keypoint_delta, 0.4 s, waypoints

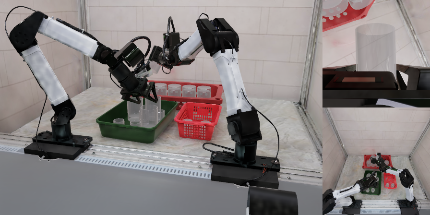R -15 249 1404, -34 15 93, -86 -46 -24, 65. L -56 361 1118, 54 76 36, -76 26 59, 85. Camera 489, 0 33 94, 100 0 0

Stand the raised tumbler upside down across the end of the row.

R477499548494492499501556491 L512504464445476535447542541
